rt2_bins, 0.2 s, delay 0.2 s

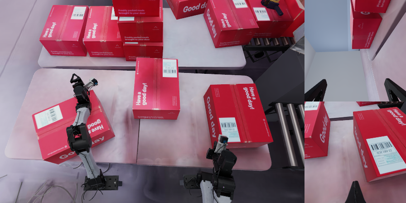R 182 -345 287, 82 -16 -55, -20 -98 -1, 0. L 630 487 216, 89 44 -11, -9 -7 -99, 94. Camera -17 0 1248, 42 -1 -91, -1 -100 1

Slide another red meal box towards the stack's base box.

0 128 128 128 128 128 128 255 126 125 129 127 127 127 0
